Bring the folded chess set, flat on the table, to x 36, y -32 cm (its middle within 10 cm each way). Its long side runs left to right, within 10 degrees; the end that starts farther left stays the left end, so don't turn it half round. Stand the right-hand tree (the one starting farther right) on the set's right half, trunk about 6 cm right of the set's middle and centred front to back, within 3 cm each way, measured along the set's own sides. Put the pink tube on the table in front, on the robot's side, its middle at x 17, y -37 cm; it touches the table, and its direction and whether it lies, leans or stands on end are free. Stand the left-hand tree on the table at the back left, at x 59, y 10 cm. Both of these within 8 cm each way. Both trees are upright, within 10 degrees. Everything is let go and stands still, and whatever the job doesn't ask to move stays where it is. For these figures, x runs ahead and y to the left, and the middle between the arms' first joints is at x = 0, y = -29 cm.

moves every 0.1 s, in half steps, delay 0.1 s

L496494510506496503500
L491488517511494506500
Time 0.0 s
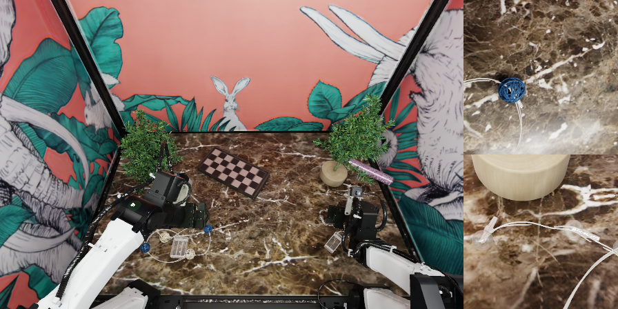C550 R602705355523561576597489480093 L471677329537584539593466485094

L485474532522486512500
L478460547534482518500
L475448557544478519500
L470436564549474520500
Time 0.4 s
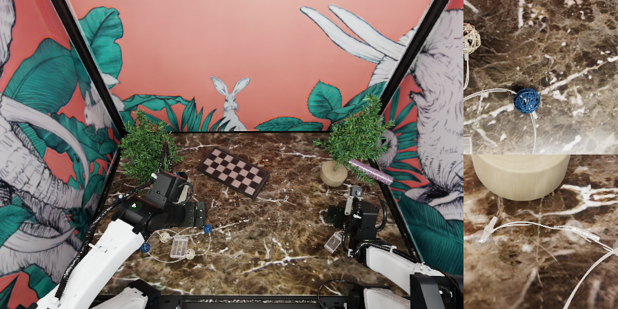C550 R602705355523561576597489480093 L469676332528584548596475488094

L465430567551470520500
L463428567551468520500
L461426567551466520500
L459424564552466518500
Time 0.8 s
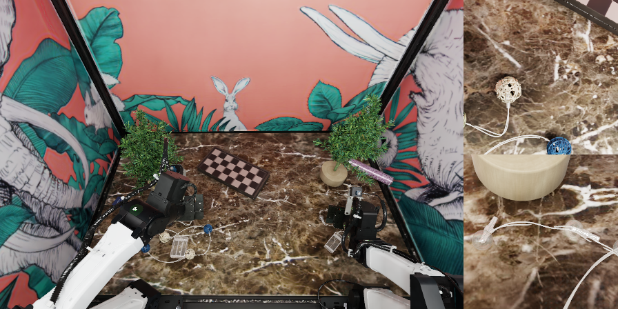C550 R602705355523561576597489480093 L465672340512574566599489495094

L460424562554466519500
L460424560554466519500
L463428557551468520500
L461434555549468522500
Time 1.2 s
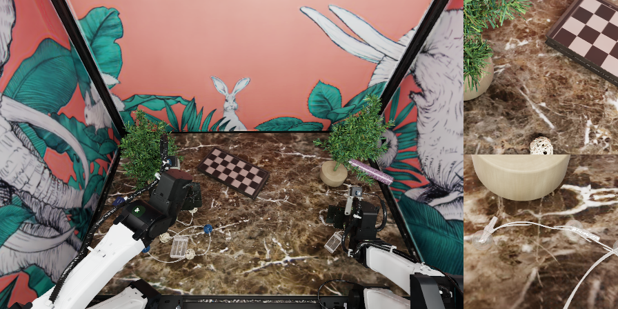C550 R602705355523561576597489480093 L460664349495558581600497508094

L463436553549468526500
L467436552547468526500
L469432552547468526500
L470426550549466526500
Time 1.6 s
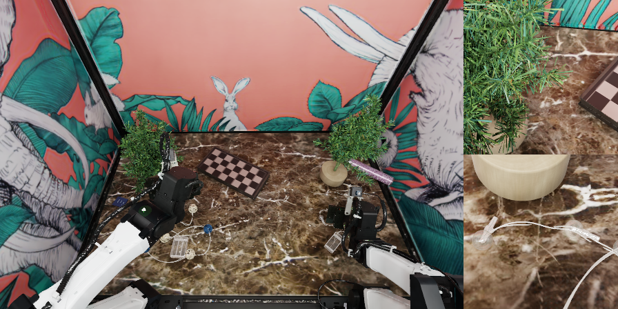C550 R602705355523561576597489480093 L456658357478539589598506521094

L470422548547466526500
L471418544547464524500
L470416538545464521500
L467418531544462519500
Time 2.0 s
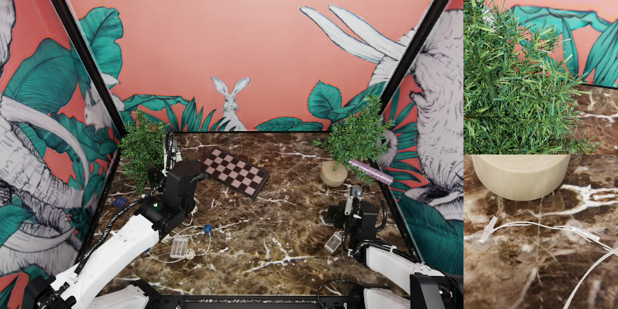C550 R602705355523561576597489480093 L453650366462517591592513536094

L466428523536466514500
L467436515533468511500
L470450507525474508500
L475462502519480505500
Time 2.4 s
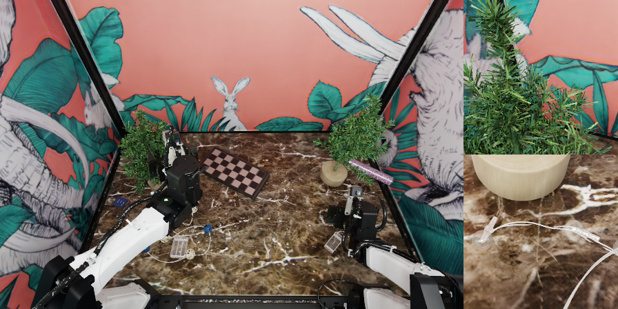C550 R602705355523561576597489480093 L450642370450500586586513550094

L482476499512486502500
L486486498506490501500
L492494499504494501500
L494498501
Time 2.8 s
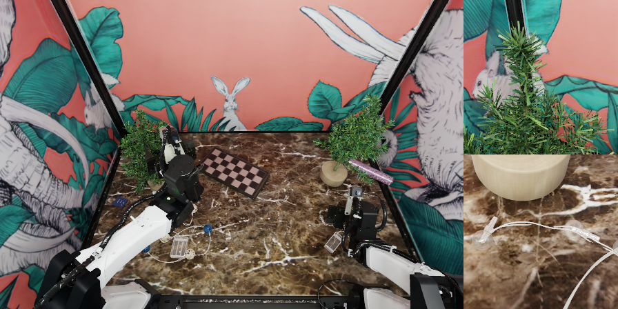C550 R602705355523561576597489480093 L449639370446496584583511554094

L496500501
L496502501
L495504503
L495504503
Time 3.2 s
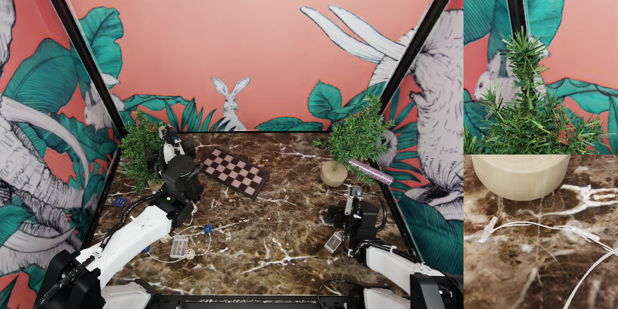C550 R602705355523561576597489480093 L449639370446495584583510555094

L495504503
L496504501
L496504501
L496504501
L498504502
L498504502
L498504502
L498506502
L498504502
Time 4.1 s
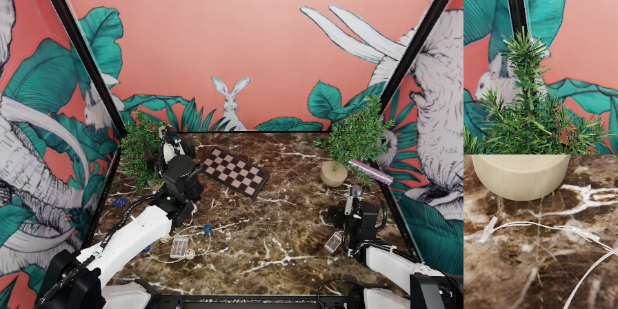C550 R602705355523561576597489480093 L449639370445495583583510555094

L498504502
L498504502
L498504502
L498502502
L498504502
L498504502
L498504502
hold
L483504516
L467506531498496502500
L452506549
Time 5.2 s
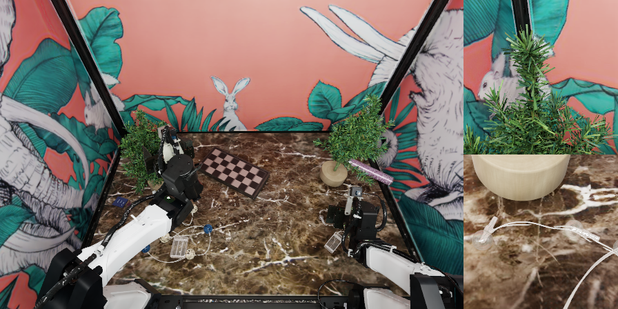C550 R602705355523561576597489480093 L445640372442495581581511558094

L451500563
L464490559505506497500
L470482564507508495500
L471482568507510495500
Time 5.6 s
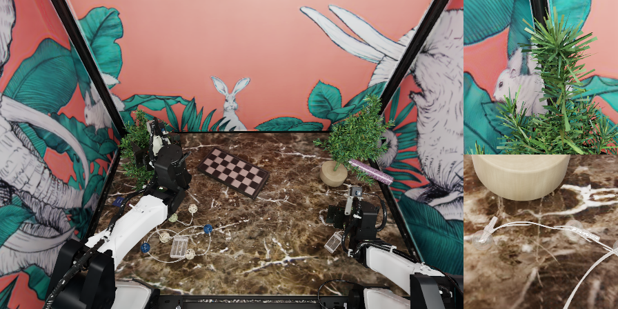C550 R602705355523561576597489480093 L435643380439497579578514561094

L477480557507510495500
L477482555507510495500
L484480552507510495500
L488480547507510495500
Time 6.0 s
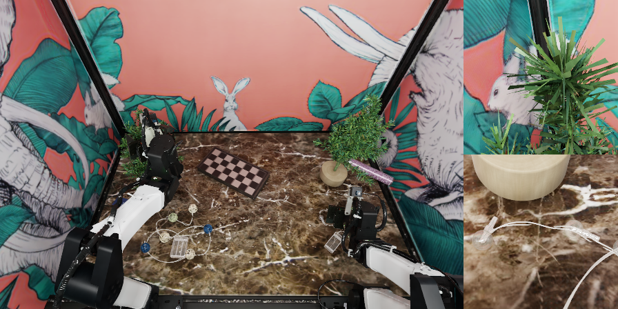C550 R602705355523561576597489480093 L429643388439497579578514561094

L492482539507508497500
L497482532505508497500
L502480523507508497493
L504480515507506497493
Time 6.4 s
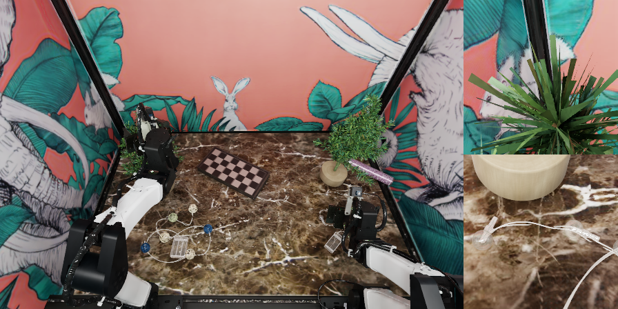C550 R602705355523561576597489480093 L427643393440497580579514560091

L507482509507506497486
L507482509507506497486
L507482507507504497486
L505482507507504497486
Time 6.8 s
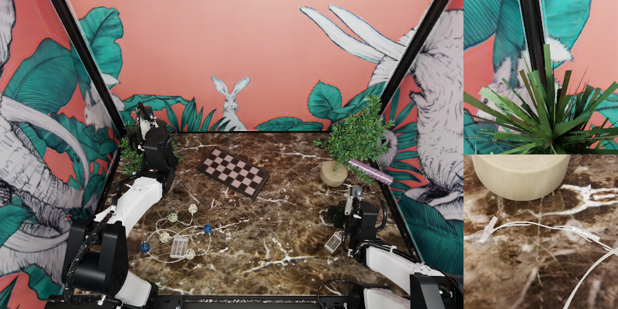C550 R602705355523561576597489480093 L427643393441497581580514559072

L505482507507504497486
L505482507507504497486
L505482507507504497486
L505482507507504497486
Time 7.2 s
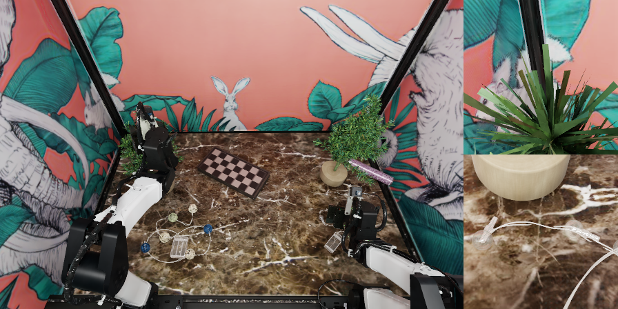C550 R602705355523561576597489480093 L427643393441497581580514559050

L505482507507504497486
L503482507507502497486
L503486505505502497486
L502494502502500498486
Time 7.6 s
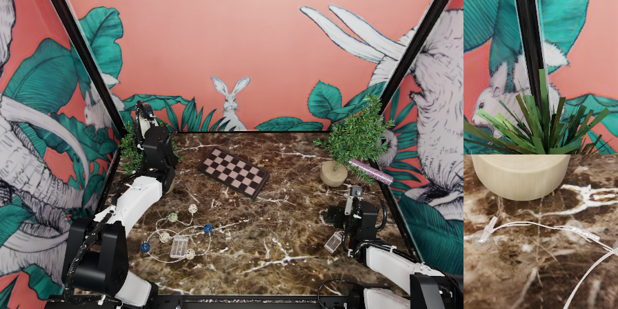C550 R602705355523561576597489480093 L427641394442495581581511558029

L502498500500500498486
L502500500500500500486
L500500500500500500489
L500500500500500500491
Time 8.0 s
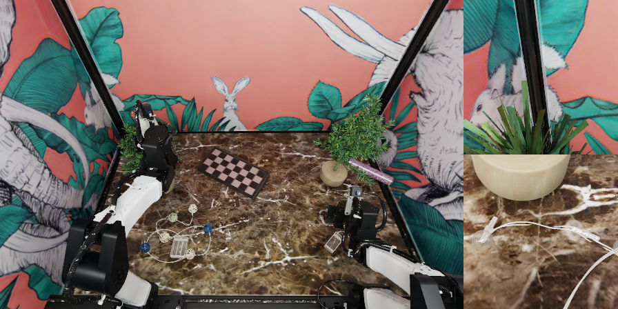C550 R602705355523561576597489480093 L428641394442495582581511558014

L500500500500500500492
L500500500500498500492
L498500500500498500495
hold
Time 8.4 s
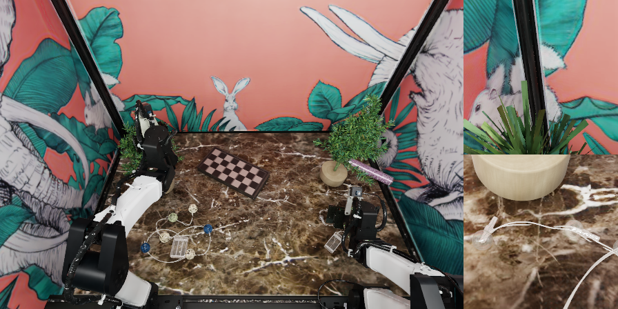C550 R602705355523561576597489480093 L428641394443495582581511558013

L498486498502498498490
L499472496504498499490
L499460496508498499490
L497446493512498498490
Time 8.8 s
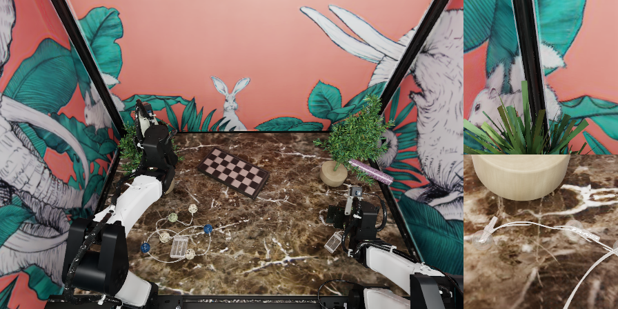C550 R602705355523561576597489480093 L428641395443497582581511557013

L497446491514498498490
L497448491514498498490
L497452491514498498490
L497452491514498498490
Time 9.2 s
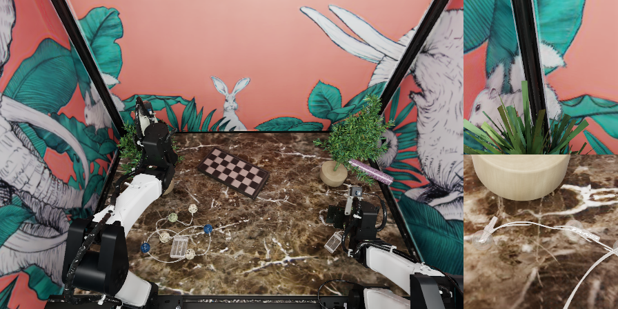C550 R602705355523561576597489480093 L428640395443497582581512557012

L497452491517498497490
L497450491517498497490
L498450489517498497490
L497450491517498497490
L498450489517498497490
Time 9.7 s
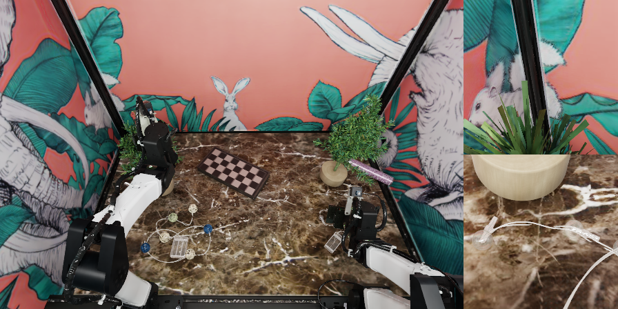C550 R602705355523561576597489480093 L428641395443498582581513557012

L498450489517498497490
L498450489517498497490
L498450489519498497490
L498448489519498497490
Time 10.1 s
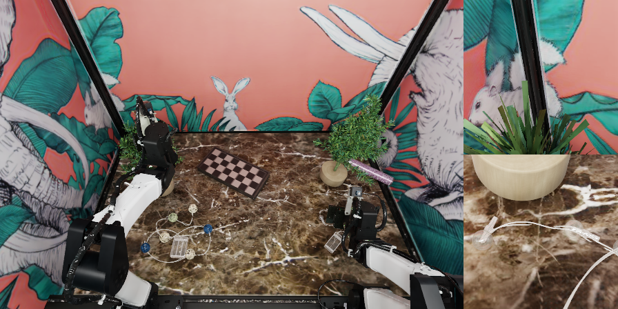C550 R602705355523561576597489480093 L428641395443498582581512557012

L498448489519498497490
L498448489519498497490
L498448489519498497490
L498448489519498497490
L498450489516498499490
L497458491514500498490
L498468489512500498490
L500476490508500499490
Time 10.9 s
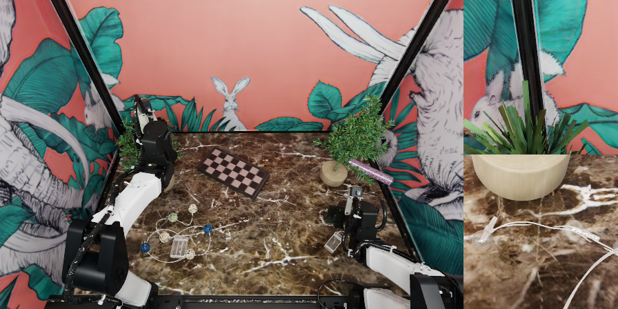C550 R602705355523561576597489480093 L428637395443495582581509558012

L498478489508500499490
L498478489508500499490
L498478489506500499490
L498480489506498499490
L498480489506498499490
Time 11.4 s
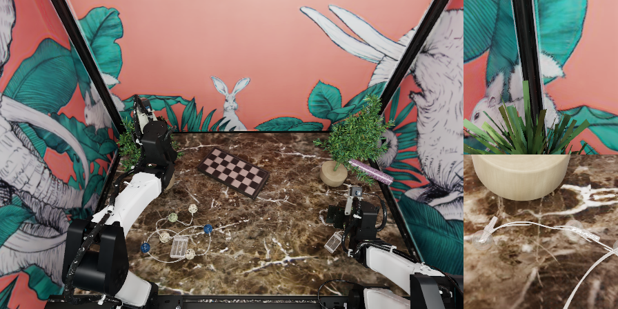C550 R602705355523561576597489480093 L428637395443495582581509558012

L498462489506498499490
L498444489506500499490
L498428500504504501490
L497426508502508500490
L495440530500516502490
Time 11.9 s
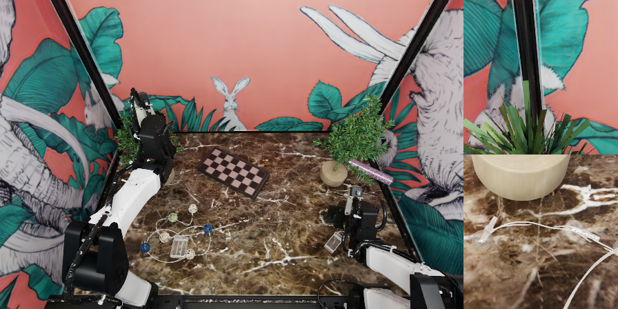C550 R602705355523561576597489480093 L427628396442492581581506558012

L496460550497524504490
L498486575493534505490
L501508595491542505490
L510522579489536504490
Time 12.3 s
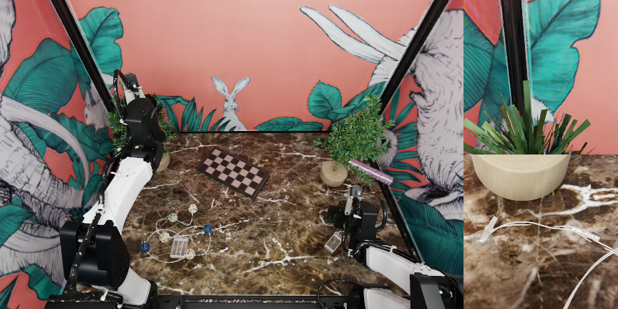C550 R602705355523561576597489480093 L423619404451489586586506550012

L514522577491538503490
L516512579495542503490
L515498573500538502490
L508500576502538500490
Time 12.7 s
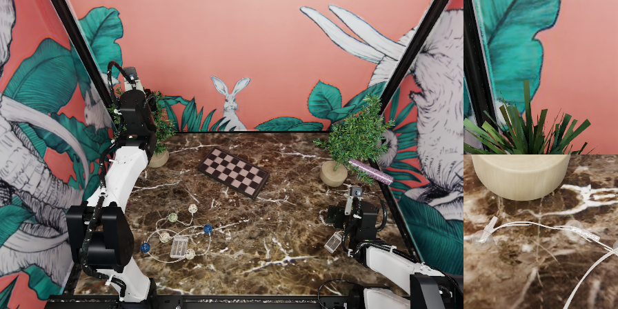C550 R602705355523561576597489480093 L422622416465492593593509536012

L510508579500540502490
L510522579500540502490
L509536572498540502490
L513554547498530500490
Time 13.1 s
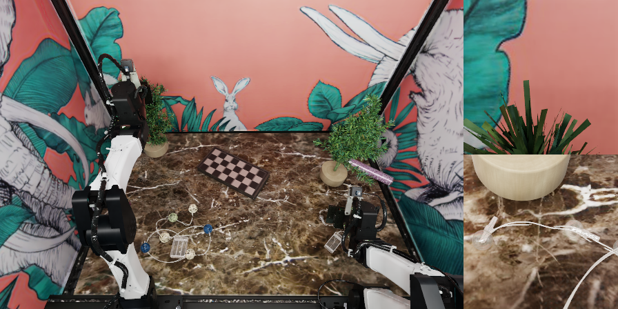C550 R602705355523561576597489480093 L420625428480493598597510521012

L518558527500522500490
L521554509504514499490
L517556505508510499490
L511564506502506498490
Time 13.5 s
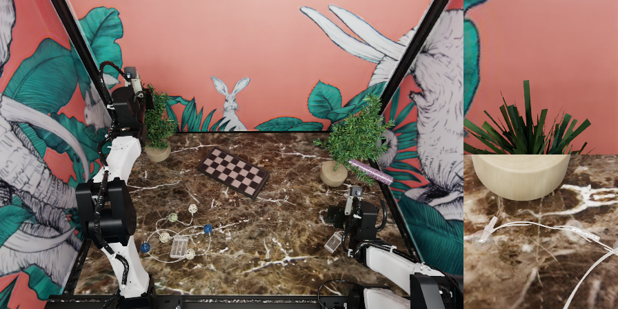C550 R602705355523561576597489480093 L421636431487497599599510513012

L509562508498504500490
L507556507496504499490
L507550507494504499490
L507558507490504498490
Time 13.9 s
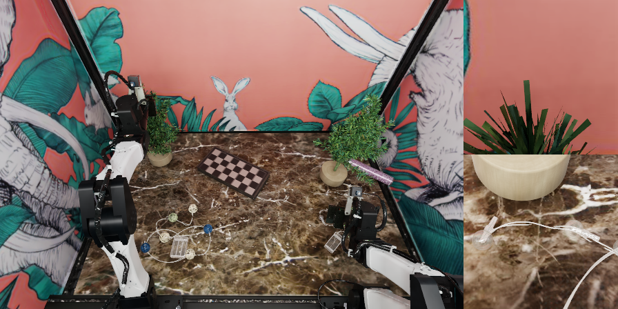C550 R602705355523561576597489480093 L421641431488498599599510513012

L507558507490504498490
L507558507490502498534
L507558507490502498534
L507560507488502498524
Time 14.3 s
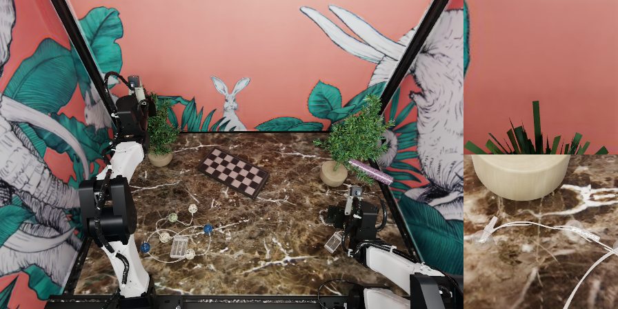C550 R602705355523561576597489480093 L421639432488494599599509513045

L505572507482502497500
L505578507480502497500
L503580507478502499500
L505560505484502497536
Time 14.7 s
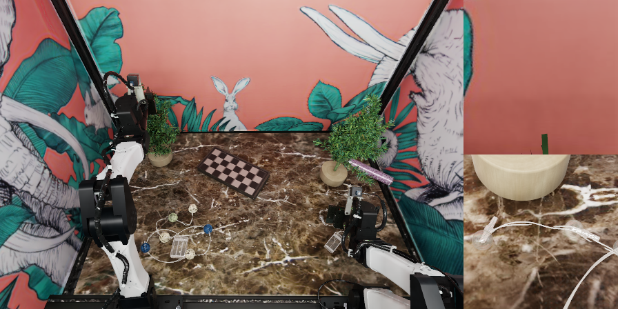C550 R602705355523561576597489480093 L421638432488493599599509513045

L506540503490502498536
L508540503490502498518
L505544505488502498500
L505550505486502498500
